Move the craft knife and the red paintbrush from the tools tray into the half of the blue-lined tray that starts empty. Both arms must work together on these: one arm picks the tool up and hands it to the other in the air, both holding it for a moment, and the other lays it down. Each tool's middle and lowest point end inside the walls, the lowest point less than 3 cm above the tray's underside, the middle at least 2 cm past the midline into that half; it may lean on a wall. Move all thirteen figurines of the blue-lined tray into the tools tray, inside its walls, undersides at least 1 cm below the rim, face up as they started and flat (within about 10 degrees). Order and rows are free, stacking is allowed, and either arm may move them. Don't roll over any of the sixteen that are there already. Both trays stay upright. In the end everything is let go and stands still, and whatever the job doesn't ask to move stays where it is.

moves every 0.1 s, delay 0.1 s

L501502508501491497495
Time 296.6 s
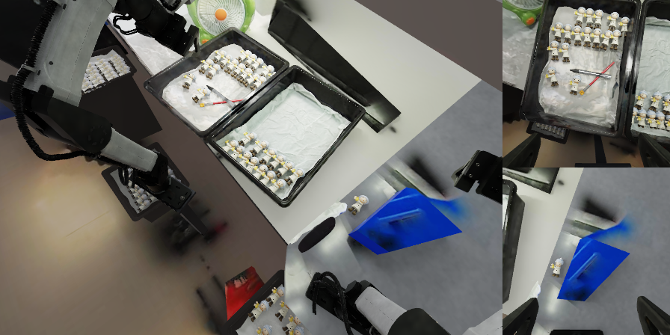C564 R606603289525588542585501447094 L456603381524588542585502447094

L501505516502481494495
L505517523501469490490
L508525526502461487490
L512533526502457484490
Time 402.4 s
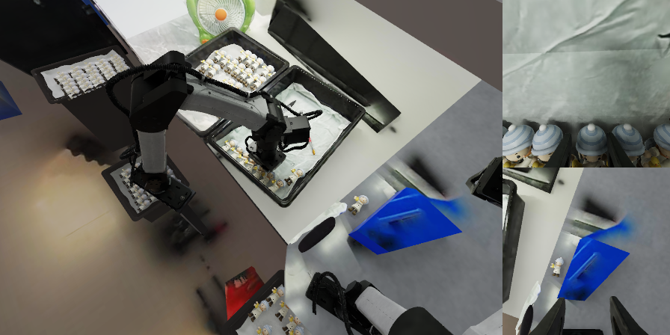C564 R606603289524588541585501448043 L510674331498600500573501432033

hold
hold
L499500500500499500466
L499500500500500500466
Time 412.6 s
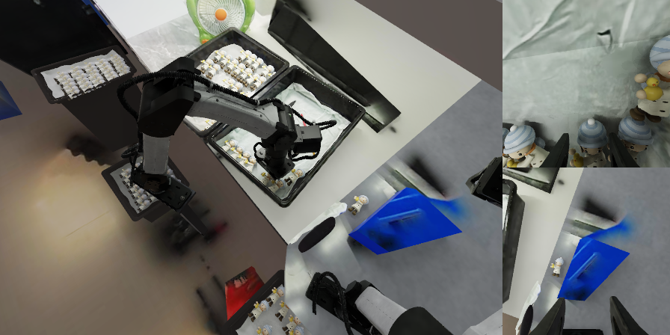C564 R606603289524588541585501448043 L515673325498600500565501424038

L501503499
hold
hold
hold
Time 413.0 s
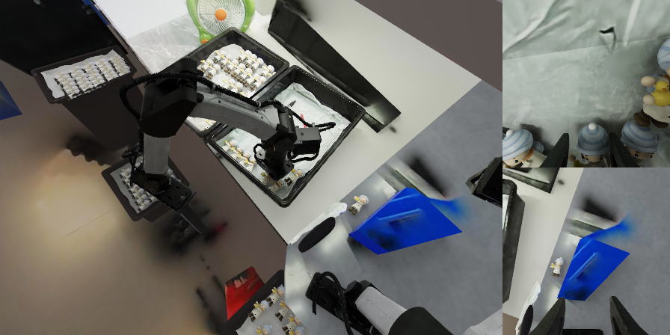C564 R606603289524588541585501448043 L515674325498600500565502424038

L501499499499500500461
L501499499499500500461
L501499499499500500475
L501499499499500500475
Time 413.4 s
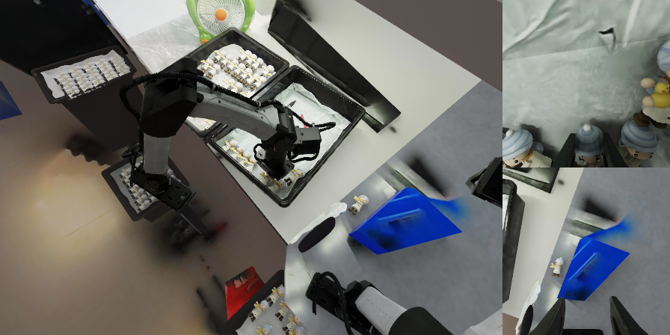C564 R606603289524588541585501448043 L515674325498600500565502424025

L501499499500500500475
L496492500500500502490
L491484501499500505490
L491471502499501506490
L492460504499501506490
L489452507499502506490
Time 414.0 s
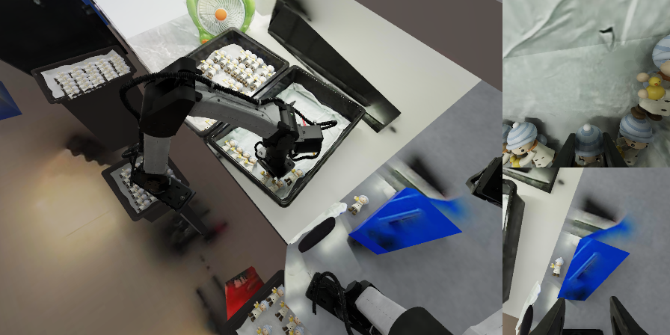C564 R606603289524588541585501448043 L516669325496600500565503424025

L484447511499503505490
L471441521499503505490
L461434529499504503490
L453431537499504500490
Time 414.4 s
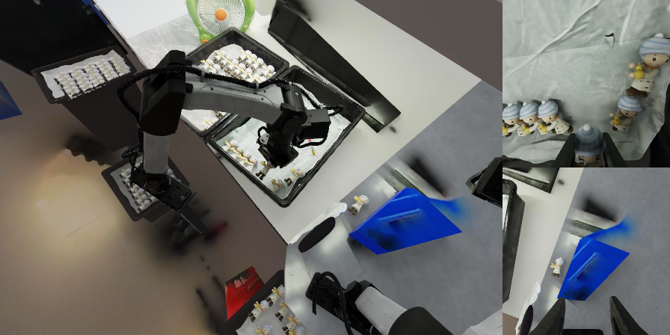C564 R606603289524588541585501448043 L514658329492600499565504424025

L451433541499505497490
L448448545500505497490
L446461547501506497490
L445475550501506497490
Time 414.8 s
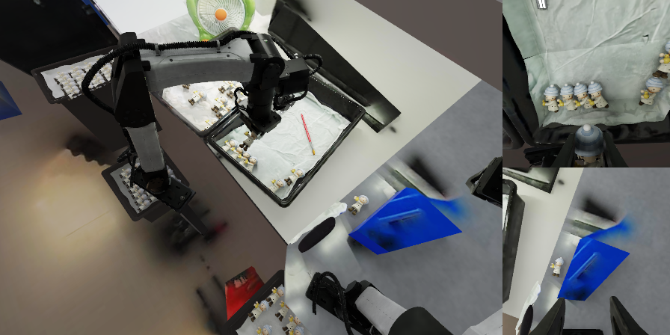C564 R606603289524588541585501448043 L501642345496600499567502426025

L443486551502507498490
L443500552503506498490
L447508552504506497490
L454521551506505496490
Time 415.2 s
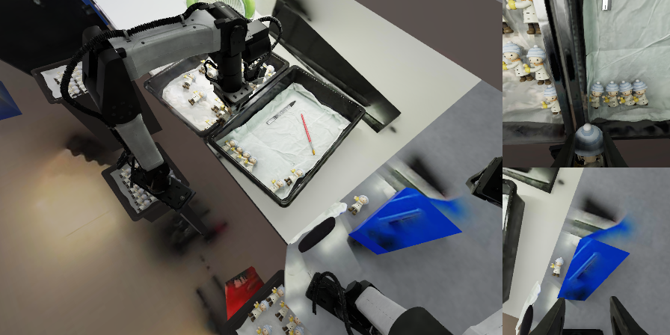C564 R606603289524588541585501448043 L483640363498600499570501429025

L461530552508504495490
L467536544508503495490
L471537540508502496490
L480534529507502497490
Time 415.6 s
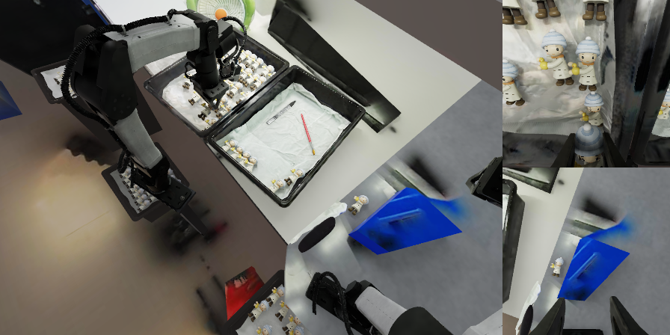C564 R606603289524588541585501448043 L467653375498600499573501432025

L487532521505502498490
L493528511503502499490
L496525506502502500490
L496517502501502500490
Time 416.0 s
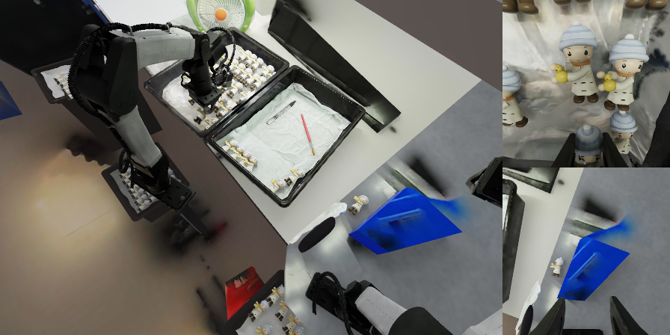C564 R606603289524588541585501448043 L462663379498600499574501433025

L496513500500502500490
L496507501
L497503502
L498501502
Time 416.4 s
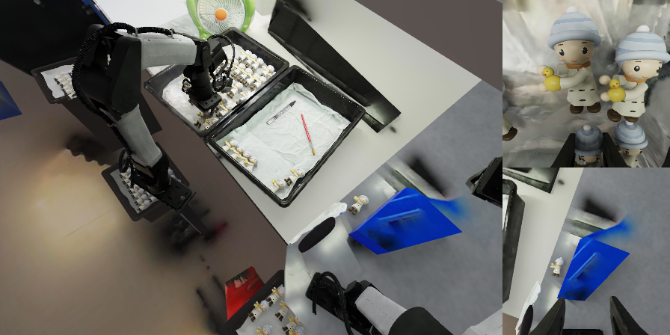C564 R606603289524588541585501448043 L461667378498600498574500433025

L498500502
L498500502
L497500502
L498501501
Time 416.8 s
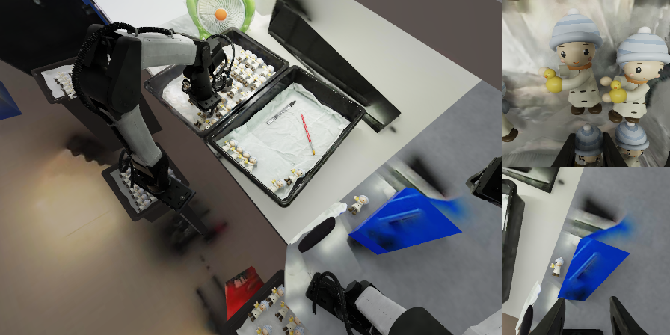C564 R606603289524588541585501448043 L461667379498600499574500432025

hold
hold
hold
hold
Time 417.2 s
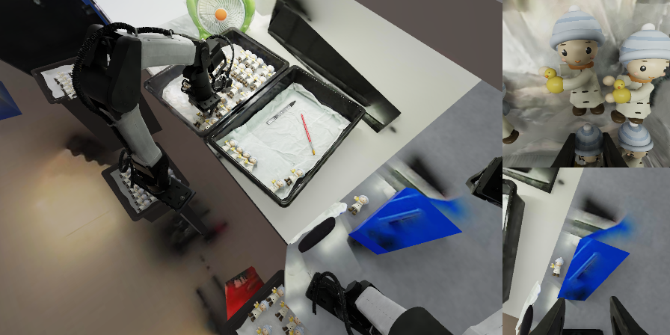C564 R606603289524588541585501448043 L461668379498600499573500431025

L500499500501499500514
L500499500501499500506
L500498500501499500505
L500498501
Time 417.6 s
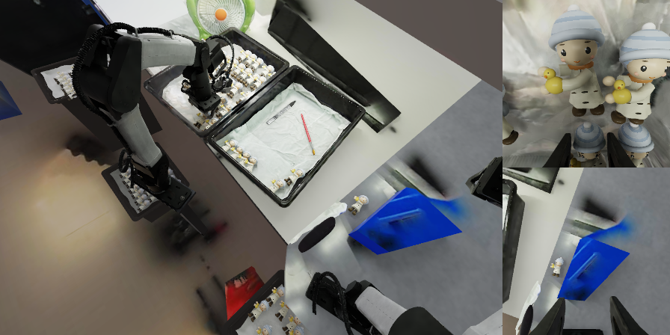C564 R606603289524588541585501448043 L461668378498600498573500431031

L500498501
L500498501
L500498501
L496489493497499502500
L492481486494499504500
L493463481492498504500
L495447479492497504500
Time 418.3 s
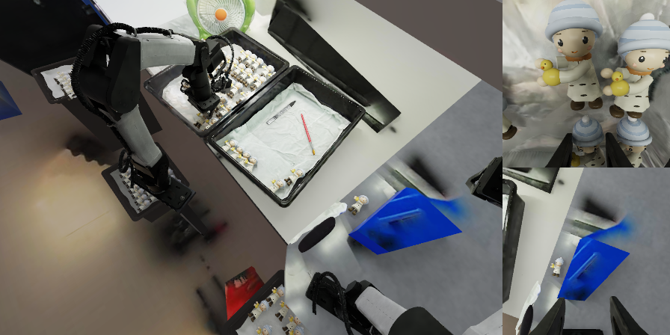C564 R606603289524588541585501448043 L460666377497600496573500432031

L507434477495495502500
L516430471496494502500
L533444462498495499515
L544460457499494497515
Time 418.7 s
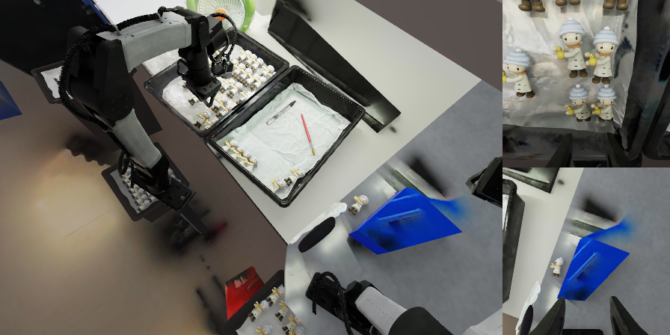C564 R606603289524588541585501448043 L467645374498600500574501433038

L551484448497494496508
L557498447497494495500
L558509445496495494500
L559517445496495494500
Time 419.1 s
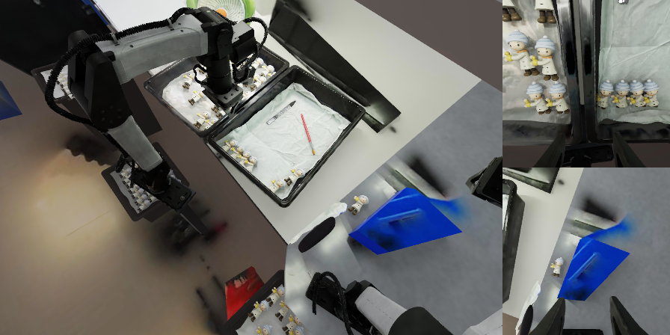C564 R606603289524588541585501448043 L485642357502600500572499431046

L558524445495496495500
L558529445494496496500
L558532445494497497500
L556533445494498498500
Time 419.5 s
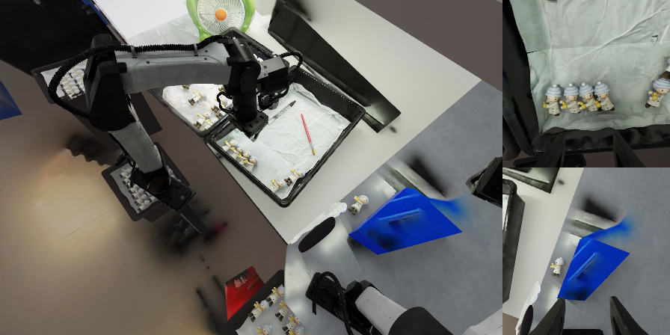C564 R606603289524588541585501448043 L499648342505600498570495429046

L554530447494499498500
L554526449495500497500
L551521458496500495500
L545520465497501495500
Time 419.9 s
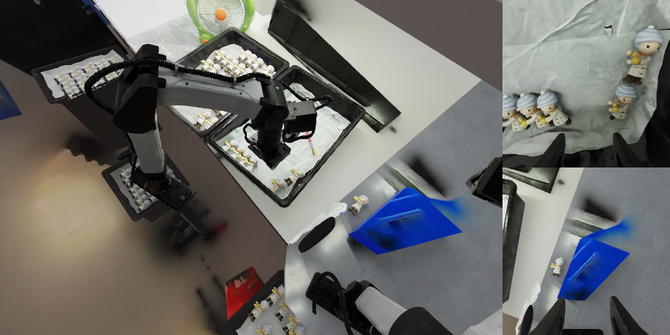C564 R606603289524588541585501448043 L514658325504600495567494426046

L531522479497500497500
L520524488497500498500
L510521493498500500500
L502520493498500502500
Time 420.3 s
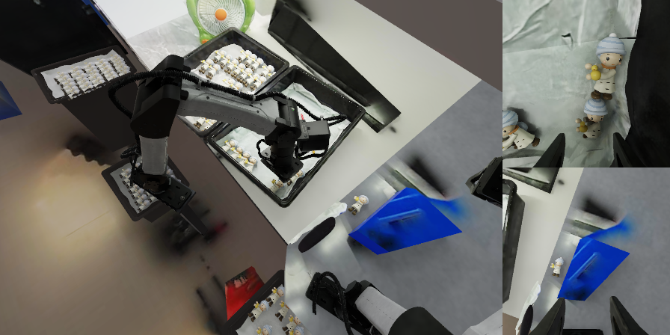C564 R606603289524588541585501448043 L521664319507600494566491425046

L499518494498500503500
L498515494498500504500
L500512494498500503500
L500511494498500503500
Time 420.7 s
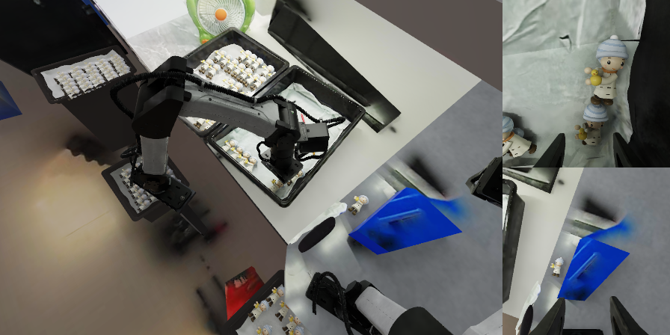C564 R606603289524588541585501448043 L521666319507600494566491426046

L500511494498500503500
L500511494498500503500
L500509494498500502500
L501504495
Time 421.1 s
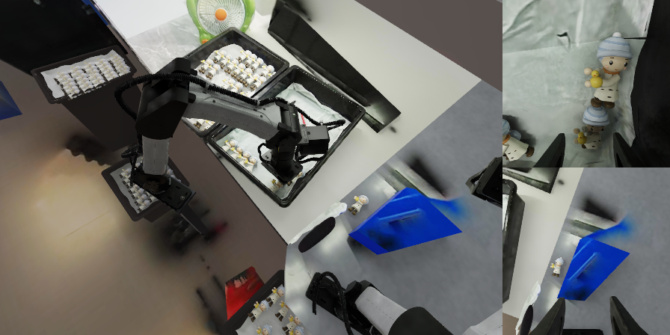C564 R606603289524588541585501448043 L521668318504600493566492426046

L501500498
hold
hold
hold
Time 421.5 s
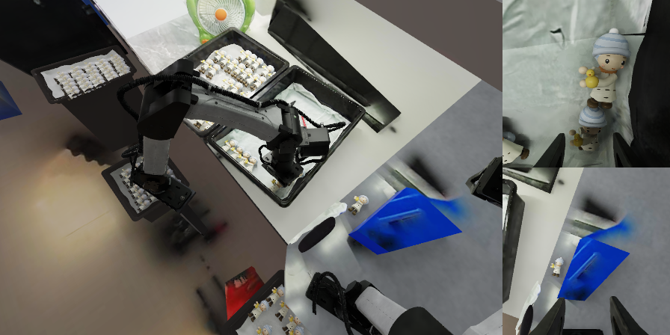C564 R606603289524588541585501448043 L521669318504600492566491426046

L501500500
L503500500
L504503500
L506505499500500498500
L506505499
L505506499
L502509499
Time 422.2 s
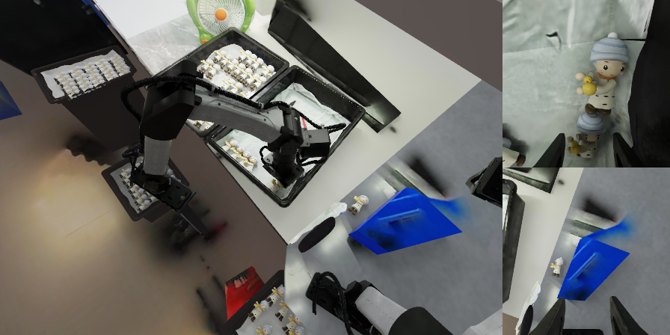C564 R606603289524588541585501448043 L523670318506600492567491426046

L500510498
L499511498500500501500
L497511498500500502500
L497508498
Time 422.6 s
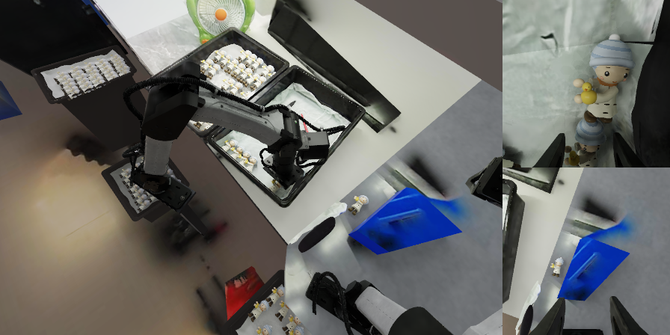C564 R606603289524588541585501448043 L523673318506600492567491426046

L497505499
L498503499
L498502499
L498502499
L498502499
L498502499
L499501499
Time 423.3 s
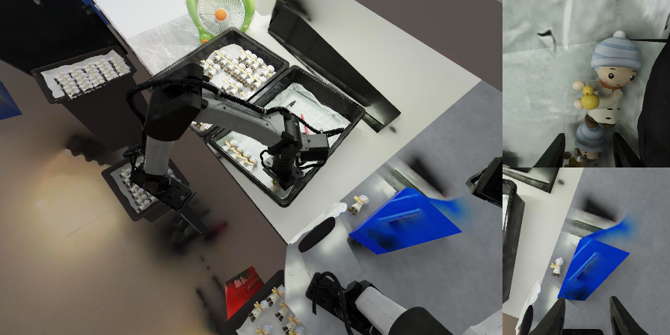C564 R606603289524588541585501448043 L522674317505600492567491426046

L499501500
hold
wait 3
L500500500500500500460
L500500500500500500460
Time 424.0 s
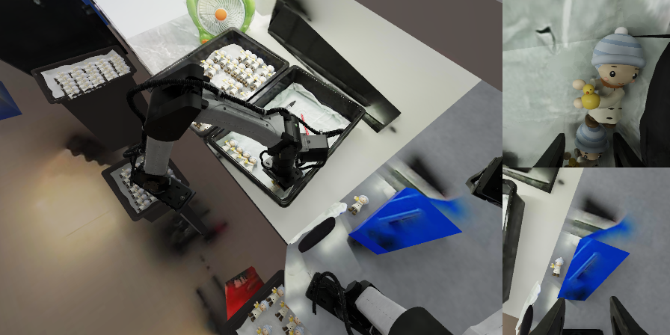C564 R606603289524588541585501448043 L522674317504600492567491426035

L500500500500500500475
L500500500500500500475
L500500500500500500475
L495492502500501503490
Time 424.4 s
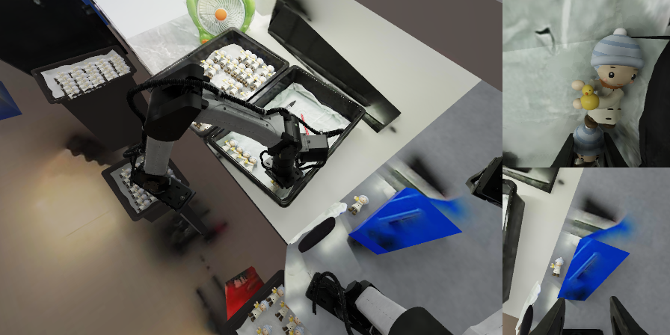C564 R606603289524588541585501448043 L522674317504600492567491426026

L489485503500501505490
L490471506500502506490
L491459508500502506490
L487448514500503504490
L481444520500503503490
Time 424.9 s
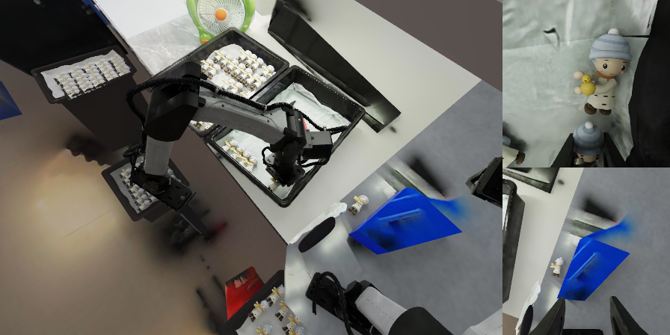C564 R606603289524588541585501448043 L522668318501600492566493426026

L466438531501503502490
L458430538501503499490
L451430544502504496490
L448436548503504496490
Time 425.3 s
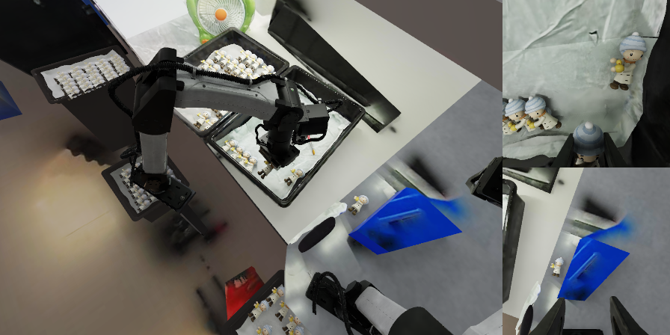C564 R606603289524588541585501448043 L514653329502600492568493427026

L444451550504505496490
L441464551504506497490
L436478552504506499490
L435486552505506499490
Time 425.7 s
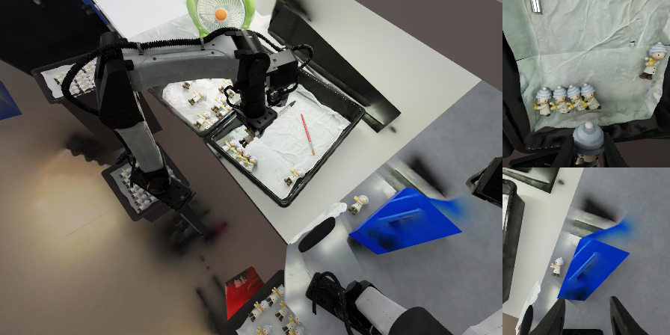C564 R606603289524588541585501448043 L501642345508600495570491429026

L435490551505507500490
L436491550505507499490
L438491552506507498490
L440493553507506498490
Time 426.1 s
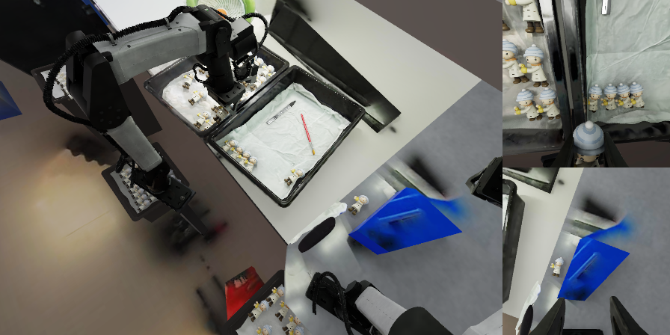C564 R606603289524588541585501448043 L481641364508600498572492432026

L445502555510504497490
L451512557512503496490
L461529549511502497490
L471540542510501497490
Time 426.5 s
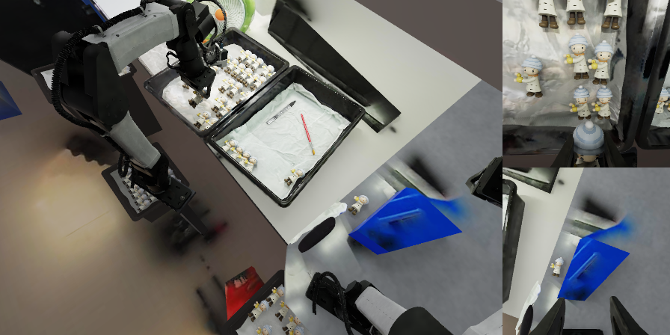C564 R606603289524588541585501448043 L459646382509599504577495437026

L483543527506502498490
L489540518504502498490
L494528511504502498490
L496522506503502498490
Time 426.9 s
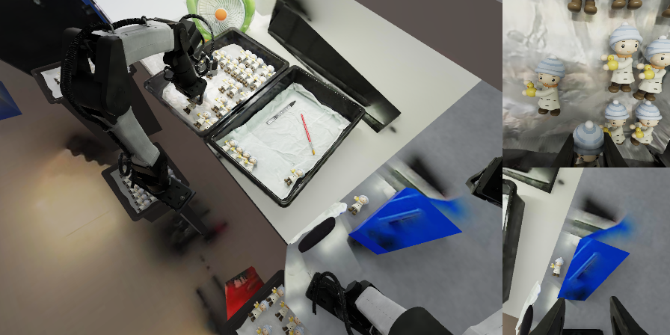C564 R606603289524588541585501448043 L453660385508600503578495438026

L498515502502502499490
L499511500500502499490
L499505501
L499500502
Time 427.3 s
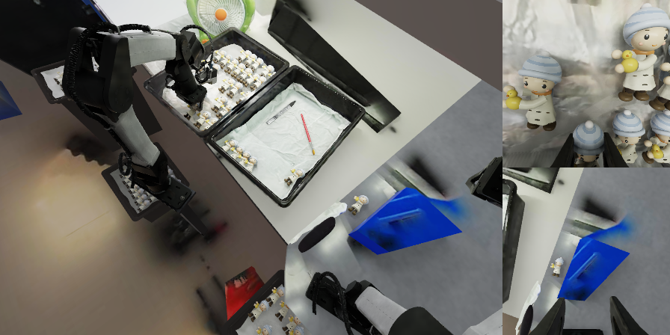C564 R606603289524588541585501448043 L452667384508600501578495438026

L500498502
L500497502
L499497502
L499497502
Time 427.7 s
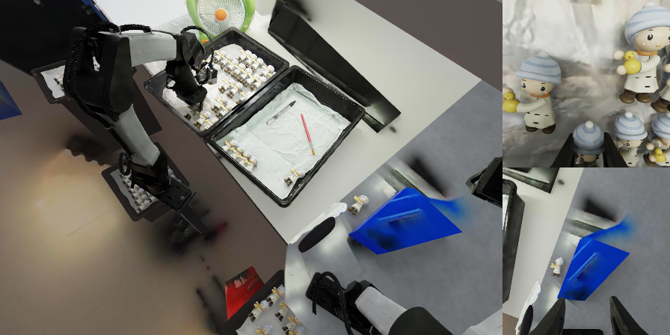C564 R606603289524588541585501448043 L452667384508600501578495438026

L499497502
L500497502
L501498501
L501498501
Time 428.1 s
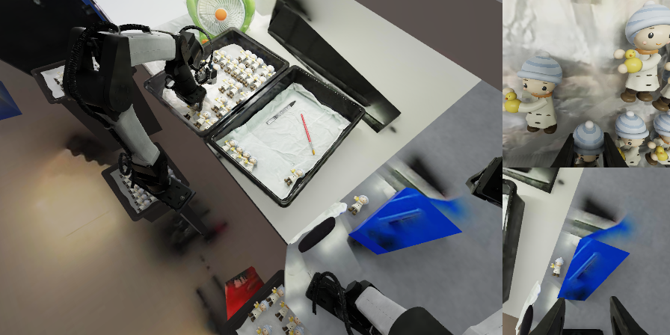C564 R606603289524588541585501448043 L452667384509600501577494437026

L501498501
L500498501
L500498501
L500498501
L500498501
L500498501
L500498501
L500498501
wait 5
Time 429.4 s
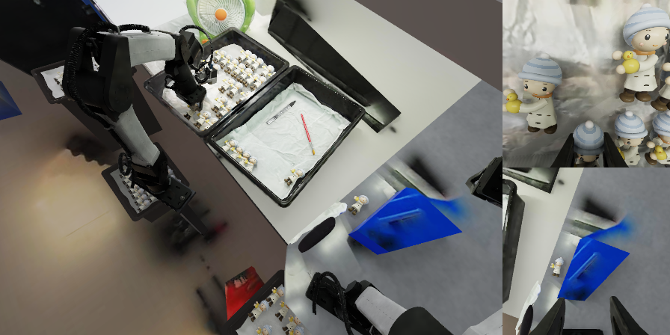C564 R606603289524588541585501448043 L452667384509600502577494436025

hold
L500499501500500500514
L500499500500500500506
L500499501501500500505
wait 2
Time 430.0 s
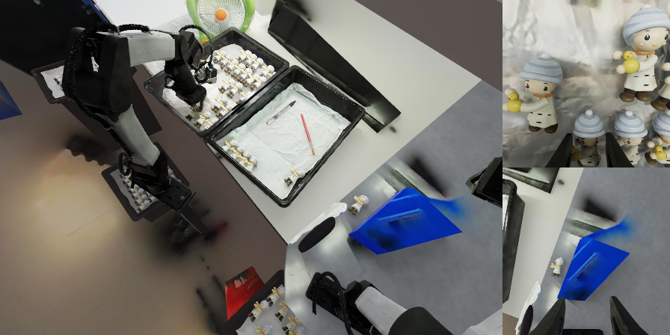C564 R606603289524588541585501448043 L452666384509600502577494436032

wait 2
L497494492497500501500
L494486485493500502500
L495470482493499502500
L495457479492498502500
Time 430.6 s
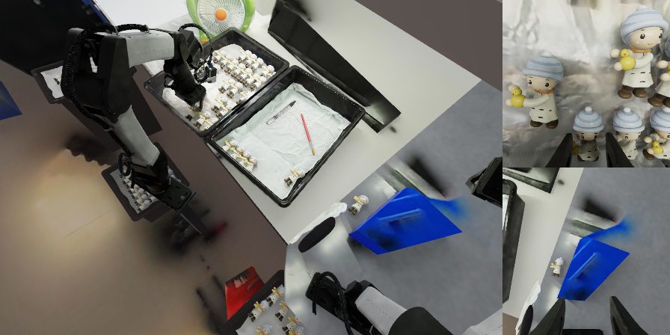C564 R606603289524588541585501448043 L452664384509600502577494437032

L509448474495497499500
L522445468496496498500
L540458460498497495506
L553471456499498493506
